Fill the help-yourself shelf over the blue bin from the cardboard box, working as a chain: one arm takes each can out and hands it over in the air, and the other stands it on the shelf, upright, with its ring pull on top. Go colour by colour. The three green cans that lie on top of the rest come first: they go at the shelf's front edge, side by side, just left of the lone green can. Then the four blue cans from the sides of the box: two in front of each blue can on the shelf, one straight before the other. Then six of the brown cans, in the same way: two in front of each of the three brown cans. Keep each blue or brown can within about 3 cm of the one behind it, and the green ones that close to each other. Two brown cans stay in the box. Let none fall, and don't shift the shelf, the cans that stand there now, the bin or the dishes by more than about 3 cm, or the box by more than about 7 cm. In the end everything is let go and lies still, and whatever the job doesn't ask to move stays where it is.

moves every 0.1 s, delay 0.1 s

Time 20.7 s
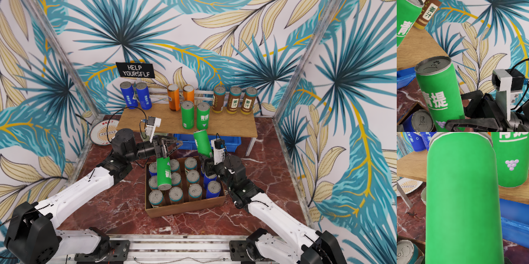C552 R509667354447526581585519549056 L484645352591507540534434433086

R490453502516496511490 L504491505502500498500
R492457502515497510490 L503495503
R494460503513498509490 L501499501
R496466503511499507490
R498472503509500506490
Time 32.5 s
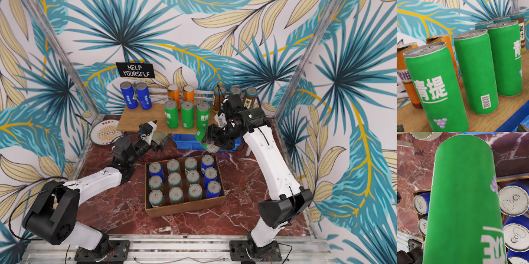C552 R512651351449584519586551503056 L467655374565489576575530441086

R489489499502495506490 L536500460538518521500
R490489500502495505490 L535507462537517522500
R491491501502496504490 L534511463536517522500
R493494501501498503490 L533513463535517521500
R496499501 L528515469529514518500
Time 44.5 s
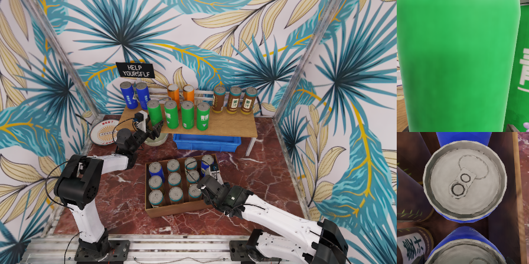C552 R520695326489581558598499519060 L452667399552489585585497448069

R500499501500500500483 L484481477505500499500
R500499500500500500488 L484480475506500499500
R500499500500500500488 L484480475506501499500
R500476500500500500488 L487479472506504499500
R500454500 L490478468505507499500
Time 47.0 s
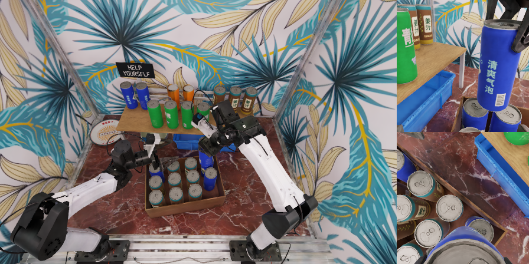C552 R505650357457584532558499581056 L479660352593503537538494407086

R475489506501478507490 L503485498505502499500
R484489494500485507490 L503485499505501499500
R490491489499491506490 L503485499505501499500
R491493489498494506490 L503485499505501499500
R491492492499495506490 L502486499505501499500
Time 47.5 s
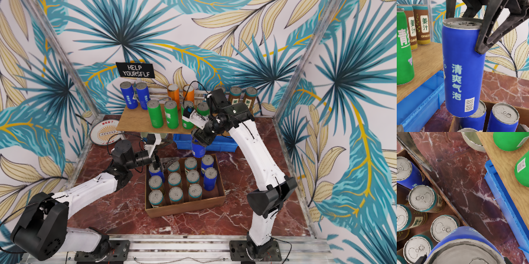C552 R501650360452584527545498589056 L479659351593503537537495407086

R491491493499495507490 L500491499503501499500
R491491494499496506490 L500496499
R493492495500497505490
R496494497500499504490
R498498499
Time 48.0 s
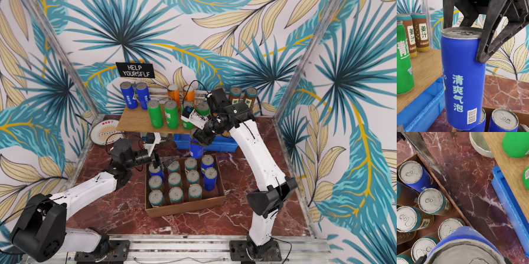C552 R499648359447582524542501591056 L480656351593501536536498407086

hold
hold
hold
hold
L510502503
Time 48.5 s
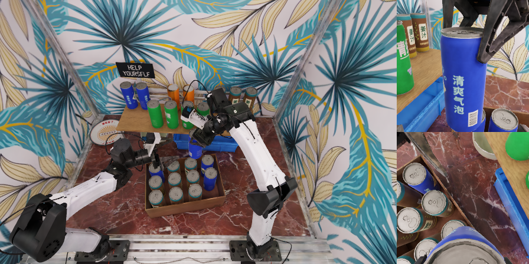C552 R498648358446581523541502591056 L480656351593501536536498407086

L521503506500499501500
L538505512
L548509518499498502500
L546511522499496502500
L539510522499495502500
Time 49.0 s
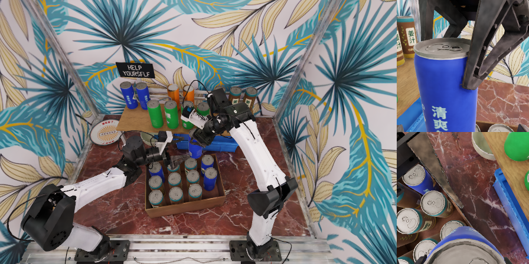C552 R498648358446581523541502591056 L493655352595501531531499405086

L526508519499495501500
L518508516499495501500
L509510511499496502460
L504510508499497502460
L502510506499497502476
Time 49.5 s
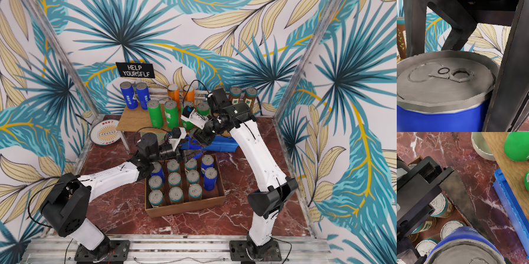C552 R498648358446581523542502591056 L502655357594501534534500406062

L503510503499499501489
L503510503499499501489
L503509503499499501489
L503509502
L502509501
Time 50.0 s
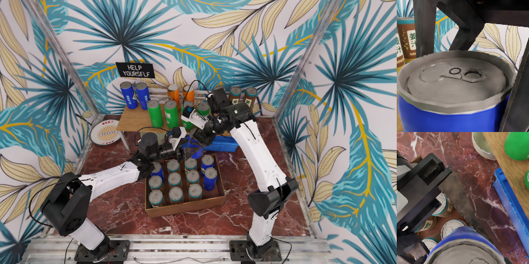C552 R499648358446581523542502591056 L502655358594500535535500406056

L502509501
L501508500
R498500500500500500519 L501508500498500502490
R498500500500500500519 L501508500498500502490
R499501499500500500514 L500506500
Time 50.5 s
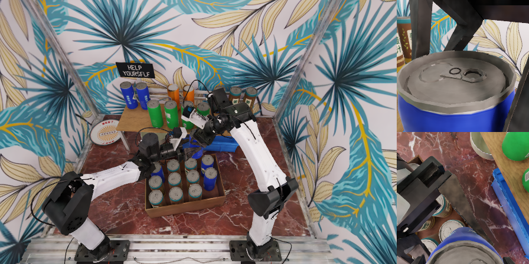C552 R499647359446580525542500591067 L503658359593503536536499407056

R502504495497499498500 L496488499503500498490
R503507494496499498500 L495471499508500494490
R502507495496499498500 L496468499508500493490
R502507495496499498500 L497469498508500493490
R502507495497499498500 L498470498508501494490
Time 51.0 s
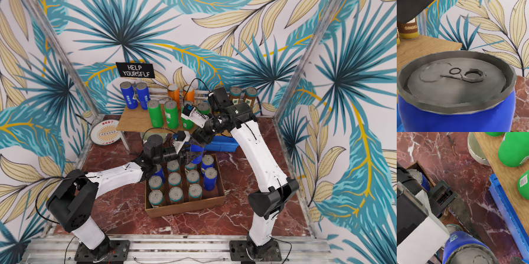C552 R498646359445579526542500591074 L503665359593510536536495407056

R509501493498499499500 L498476498506501495490
R516495491500499501500 L499485499504501497490
R530492483501505503500 L500494501
R541490477503510505500 L500499502
R533503478503520504492 L489498506499497500490
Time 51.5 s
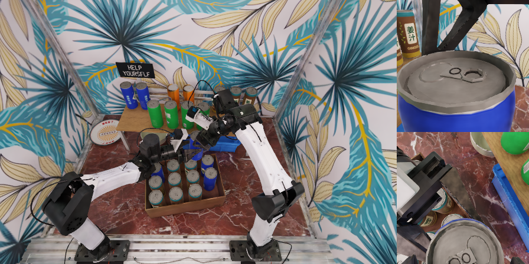C552 R505647355445580525544503590074 L503658358593503535535499406056

R518514486504527503492 L478496510499494500490
R508529496502534501495 L454491517499488500490
R506536506502538499500 L435490520499484500490
R509535511503543499500 L423495523497481501490
R512532511504545499500 L422500524494480502490
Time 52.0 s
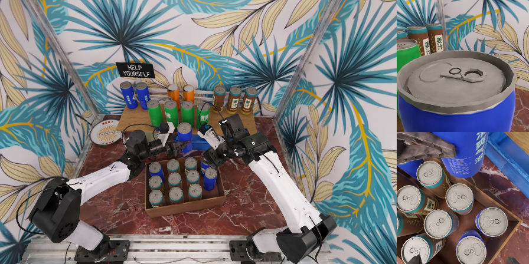C552 R512656343456581537569504573067 L487650364588498548548503412056

R513530510505545499500 L424507524492481502490
R514531510506544499500 L425511524490482502490
R513533511506538500500 L425513525489482501490
R512534512506532500500 L425513526489482501490
R509528514507525501500 L430513534489482500490
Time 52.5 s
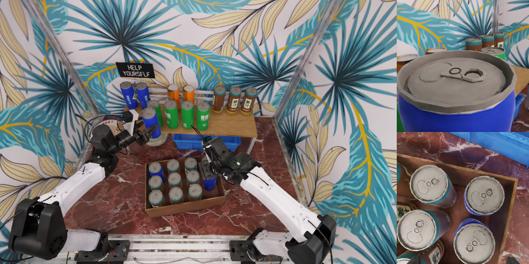C552 R515673340479584549593501538067 L452642375570495571571505430056

R506523514508519501500 L434509543490481499490
R503512514508513501500 L452507557492483498490
R502504513507509501500 L466513569492484498490
R502498512507507501500 L485525575491487498490
R502499510506505500500 L498532575491488498490
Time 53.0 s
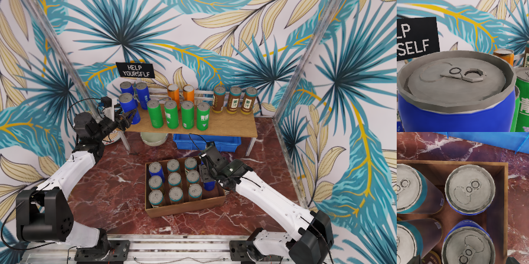C552 R516680341486583554597502522067 L429639396552496585586504448056

R503500508505504499500 L505534561492491498490
R503501507504504498500 L509534547493493498490
R503501506503503498500 L506532533494495499490
R502500504503502499500 L504529528496496499490
R501502503 L502520520498497499490
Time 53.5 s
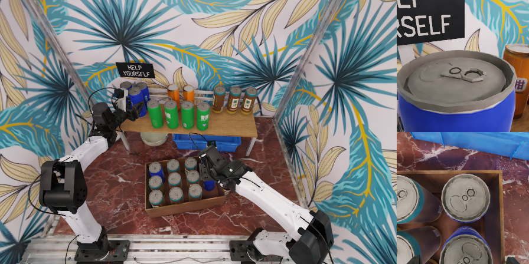C552 R517680343488581557598501519067 L431649412547501588588500453056

R500502501 L502514513
L502508508
L503505507
L503506507
L503507506
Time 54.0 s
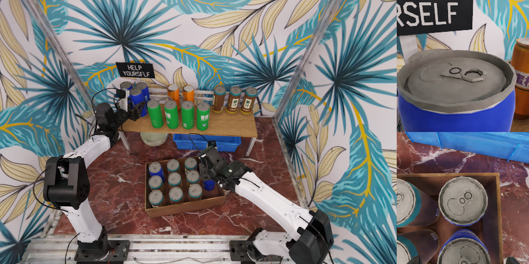C552 R517680343489580559598500518067 L431651415545501589589500455056

L503507506
L501507504
L500505503
L499502501
hold
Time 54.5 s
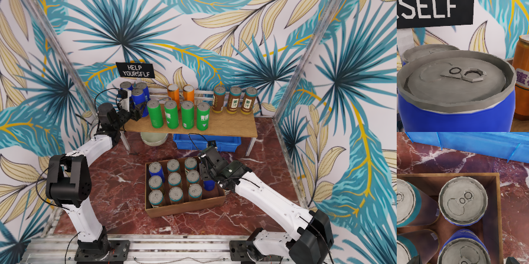C552 R517680343489580559598500518067 L432653416545502589590499455056

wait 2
R499508501 L499505498
R497515502 L498511496
R497521502 L498516496
R498523501 L498523496
R498520501 L499525497497500500490
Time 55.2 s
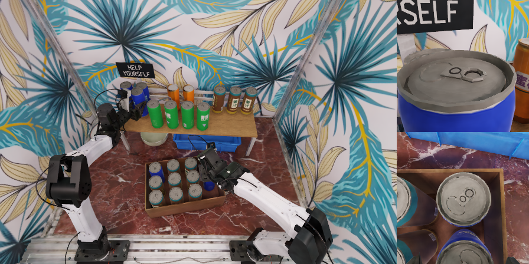C552 R517686343490581558598499518067 L432653416544499590590500456056

R498517502 L499522497496500500490
R498515502 L499518497497500500490
R498515502 L498515497
R498513502 L499515497497500500490
R498513502 L499516497496500500490
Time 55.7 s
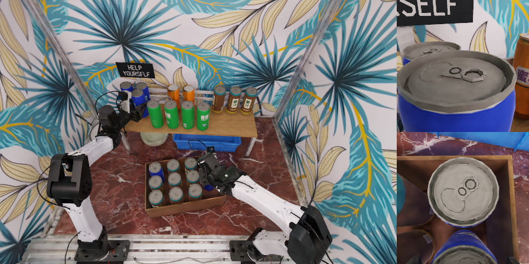C552 R517691343490581558598499518067 L432655416544499590590500456056

R498508501 L499515497496500500514
R499505501 L499509498497500500514
R499503501 L500508499497500500511
R500503500 L500515499494500501500
R501503499 L500517499493500501500
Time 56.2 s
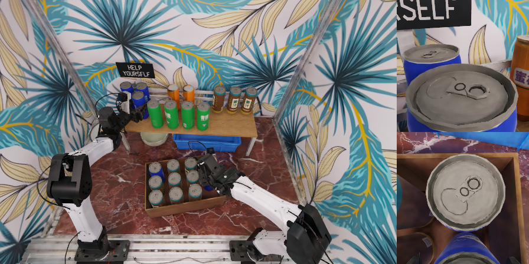C552 R516693344489580559598500518067 L432654415544496590590501456069

R501504499 L500516499493500501500
R501503499499500499493 L500514500494500501500
R500501500499500500493 L500510500496500500500
L500506500
L500503500
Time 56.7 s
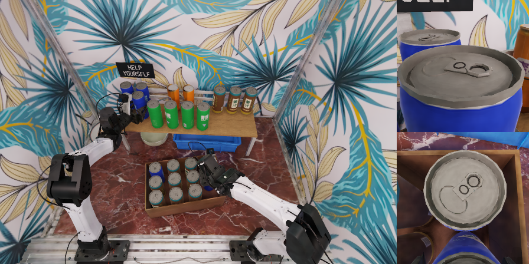C552 R516694344490581558598499518060 L432658415544501590590499456069

hold
hold
L497499495
L495499491
L490497482
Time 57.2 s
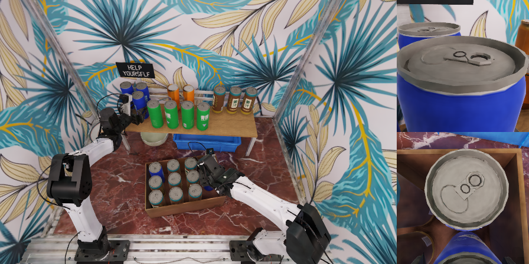C552 R516694344489581558598500519060 L431660415544503590590498456069

L486489474
R500499500500500500483 L483482468505501500500
R500499500500500500483 L484480466506502500500
R500499500500500500488 L484480463506503500500
R500499500500500500488 L485483459506505500500
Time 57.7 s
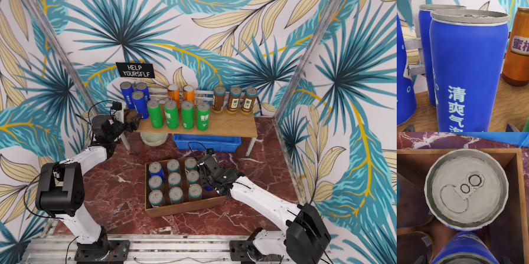C552 R516694344489581558598500519056 L424661402543506590590496457069

R500476500500500500488 L491484454505508500500
R500454500 L498483451506511500500
R499455501 L513484451505515500500
R498465505504501502490 L525486453505517500500
R501485502503501501490 L537489458504519500518
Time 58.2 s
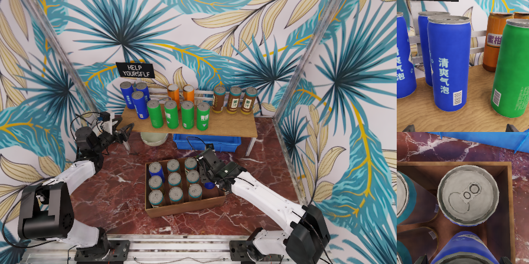C552 R515685344489582556598500519056 L423658384552503585585497448069

R503492500 L543493462503519500518
R501490503504501502490 L548496467502519500510
R499488506505501503490 L550497470501518500500
R498478506505498503490 L549498472501517500500
R497468506505496503490 L548499473500517500500
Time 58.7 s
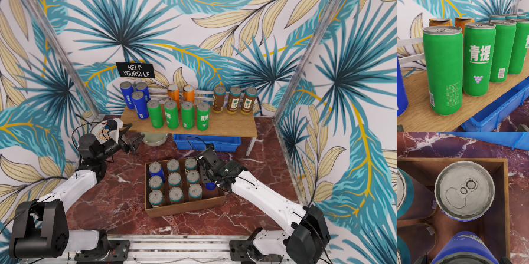C552 R517686342491584554598498519056 L439656372568501573573498432086

R497446505505490503490 L547501473500516500500
R498432503504485503490 L546501474499516500500
R500426500503478502490 L546502473499516500500
R501428496501471500490 L546501474499516500500
R497442495499466498490 L546501474500515500500
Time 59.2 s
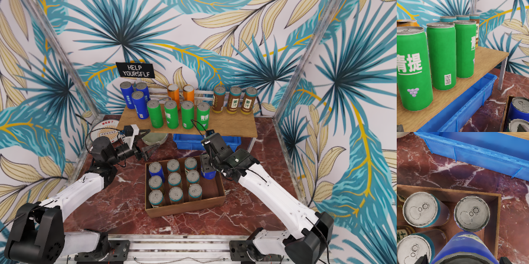C552 R515660346478579557594502535056 L461655361583500555555498417086

R491453497498462497490 L545501474500515501500
R476477507496459496490 L540501478500513501500
R464492515496456496490 L535501482500511501500
R455502522497455498490 L527500489500508500500
R451504525498456500490 L521499495500506500500
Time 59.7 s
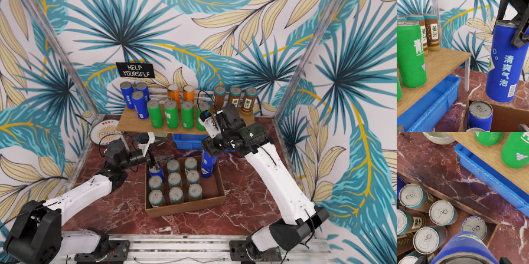C552 R511647352462581544575499566056 L475656351592501540540498408086

R458501519499463502490 L512498501501503500500
R466498512500469503490 L507495504
R480496499499478504490 L504494505
R489496492499486504490 L504494505
R495497490498491504490 L504494504
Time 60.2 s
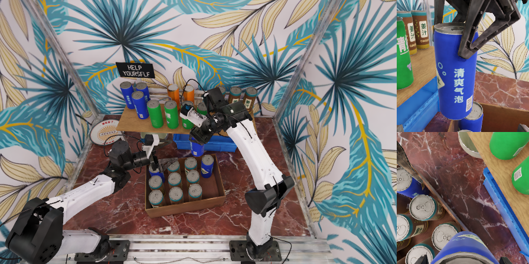C552 R498648361450582528548498588056 L479657349593502537537497407086

R495497492498494504490 L504494504
R495497493498495504490 L504495503
R495496494499496504490 L502498502
R496496495499496504490
R497497497499497503490
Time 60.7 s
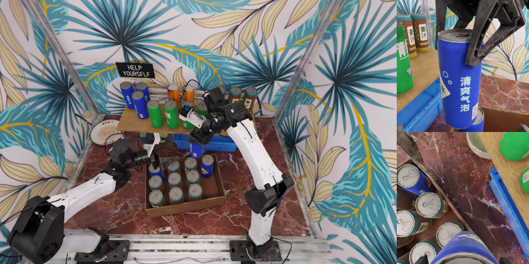C552 R497648360448582525543500590056 L480656350593501536536498407086

R498497498
R499498498
R499498499
hold
hold
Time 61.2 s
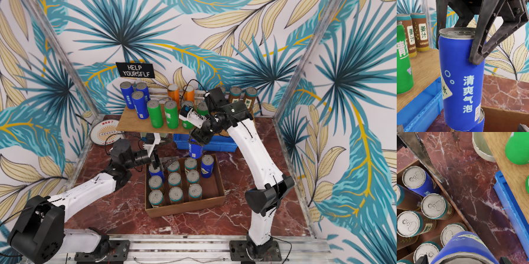C552 R497648359446581523541502591056 L480656350593501536536498407086

hold
hold
hold
hold
L510501504
L521503508
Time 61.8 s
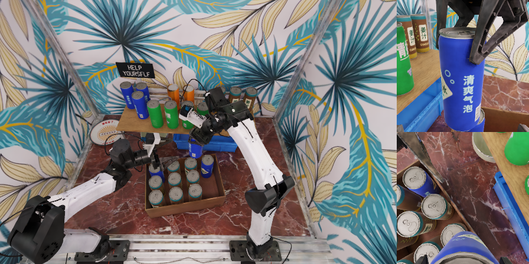C552 R497647359446581523541502591056 L480655350593501536536499407086

L538504513501500501500
L548504518
L546501519
L539499519502497500500
L526497515502497500500
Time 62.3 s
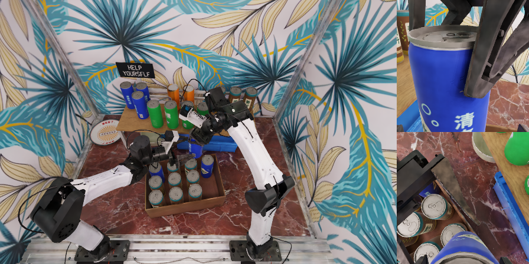C552 R497647359446581523541502591056 L497658355594502533533499406086

L518496511502497500500
L509497506501498500460
L504500503500499500460
L501501502499499500476
L501501501499499500489
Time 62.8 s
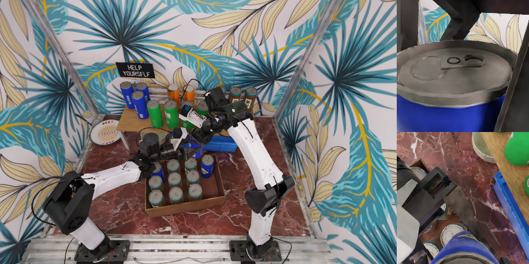C552 R497647359446581523541502591056 L502657359594501535535501406056

L501501501499499500489
L501501501499499500489
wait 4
R500501501500501500519
R500501501500501500519
R501501501500501500514
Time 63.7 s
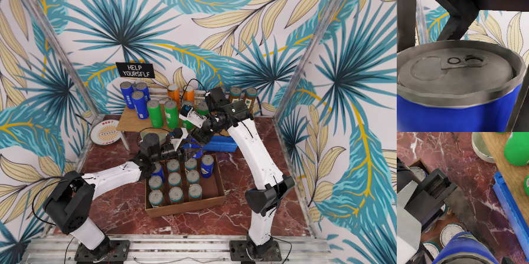C552 R497647359445580524541501591067 L503659359593503536536499407057

R502503499 L498489498503501498490
R502504498 L498479496506502496490
R502504497 L498479496506502495490
R502504497 L498479496506502495490
R502504497 L499480496506502496490
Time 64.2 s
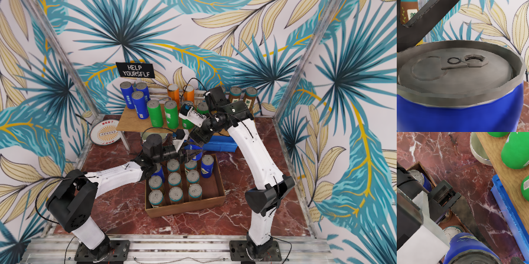C552 R496647360445580525542501591074 L503663360592507537538497407057

R510498494499500500500 L499483496505502497490
R517492491501500502500 L499486497504501498490
R523486487502500503500 L499491498503501498490
R525482486503499504500 L499496500
R518484488503497504500 L489499504500498500490
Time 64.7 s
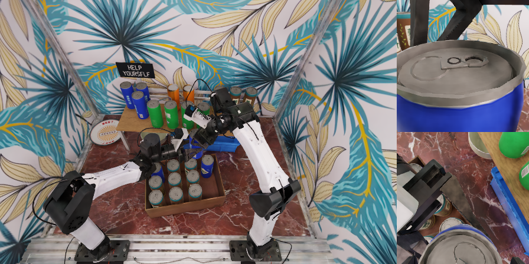C552 R502645358445580526544501590074 L503657358594502535535500406057

R512490489501497503500 L479500508499495501490
R503500490499498502500 L456497514499490501490
R498504490498500502500 L439498517497487501490
R480512491499507502492 L428503519496485502490
R464515495501514503492 L426506520494485502490
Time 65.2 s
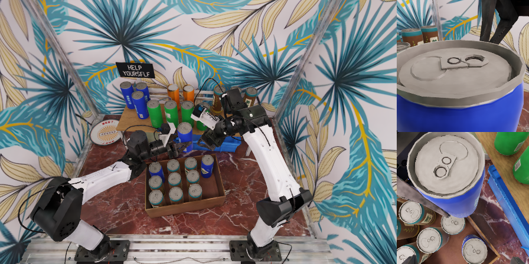C552 R506643354443578528545501589072 L489650363589497545545504411057

R445522497502521502495 L427512519492486503490
R438524506504529503500 L428515519490486503490
R437526513505535503500 L428517519489486502490
R438527516506539503500 L429518519488486501490
R437529520506541503500 L429518520488487500490
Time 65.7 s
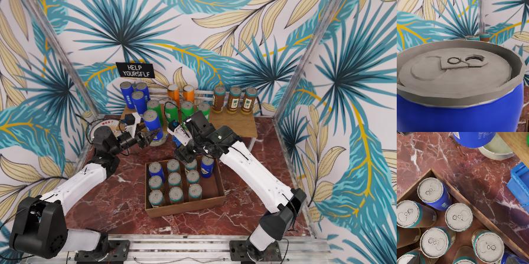C552 R483654346450578537561501579067 L456643371577494564564507424057

R437535520505541502500 L429518520488487500490
R442535518505540503500 L429516523488487499490
R448529517507538504500 L430510526489486498490
R466525515508533505500 L436507538491486498490
R480526514507527504500 L441512550491486497490
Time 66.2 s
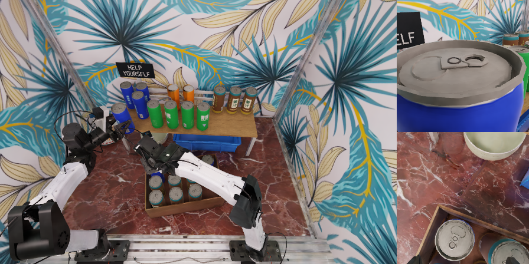C552 R457671346469578554586499550066 L425640378561495579579506439057

R496527513506521502500 L457524563489487496490
R499526512505516501500 L470531570488488496490
R501521510505511500500 L486533571489489496490
R499517507504507499500 L497532569490490496490
R498511506503504498500 L503535555491492497490
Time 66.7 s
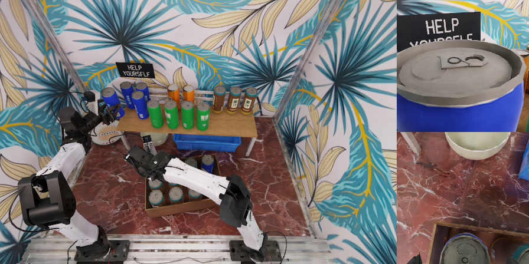C552 R455678348478576561595502532066 L411640401550496586586505450057

R498508505503503498500 L503538544491493497490
R499509505503502497500 L499540533491494498490
R498509505503502497500 L498539529492495498490
R499508504502502497500 L497531522494496498490
R500506502501501497500 L498523515495496499490
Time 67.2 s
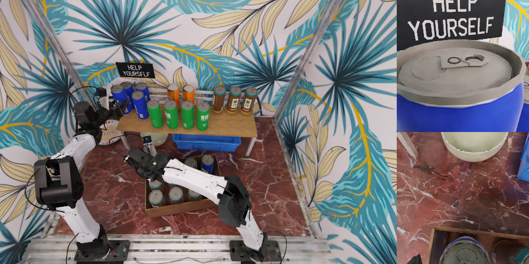C552 R454680349480575563595501530066 L413648414547499588588501453057

L498516510496497499490
R500496500 L499512509497498499490
R500495500 L499512508497498499490
R500495500 L499512508497498499490
R500496500 L499513507497498499490
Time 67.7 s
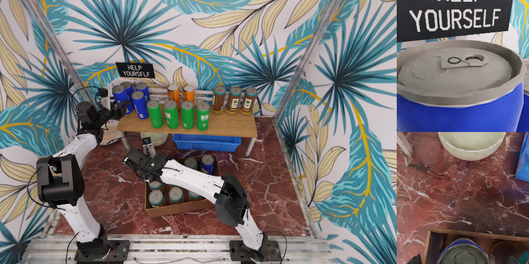C552 R454681349482574564596499529066 L413650415545500589589500455057

L499512506497499499490
L499508503
L499503501
hold
L500498499
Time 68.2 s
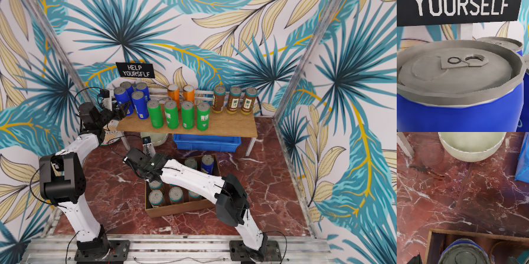C552 R454681349482575564596498529066 L413654417544502590590498456057

L500498499
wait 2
R499508500
R499515500
R499522500
R500526499
R499524500
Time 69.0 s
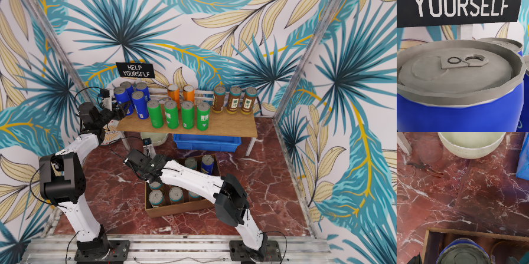C552 R454684349483575564596498529066 L413653417544502590590498456057

R498520501
R498518501501500503500
R498517501
R498515501
R498512501
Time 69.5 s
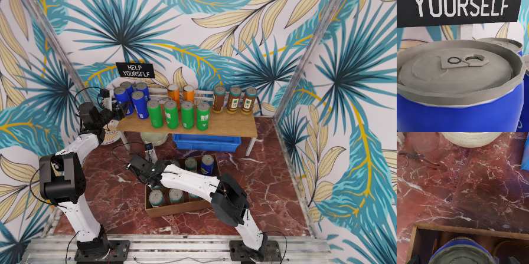C552 R454692349483575564596497529066 L413653417544502590590498456057

R499509501
R500507500
R500504500500500501493 L500507500
R500504500500500501493 L501515500
R501504500 L500521500
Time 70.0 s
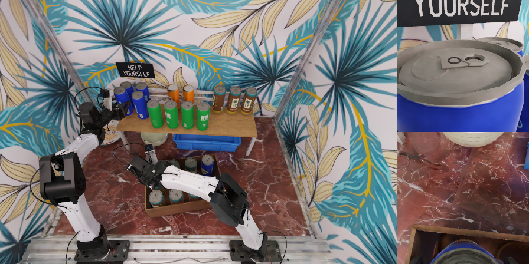C552 R454693349482575564596498529062 L413654417544502590590498456057

R501504499 L500527500
R501502499 L500528500
L500527501
R500499500500500501484 L500524501
R501499500500500501484 L500521501
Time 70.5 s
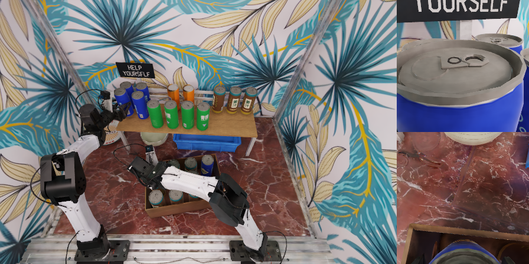C552 R454695349482574564596498529058 L413655417544500590590499456057

R501498500500500500488 L500519501
R501499499500500500488 L500512501
R501499499500500500488 L500507500
L500507500
L500507500
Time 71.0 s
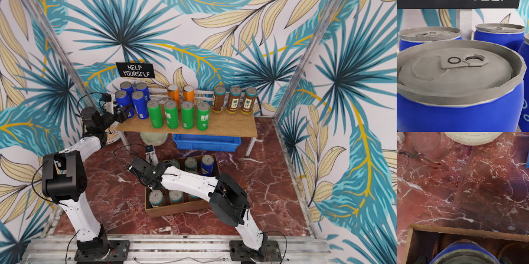C552 R454695349482574564596499529056 L413658417545500590590500455057

R501476500 L500506500498500500514
R501454500 L500506500497500500514
R501454500 L500507500497500500511
R497460503502501503490 L500510500495500499500
R498477503503501502490 L495510490495500499500
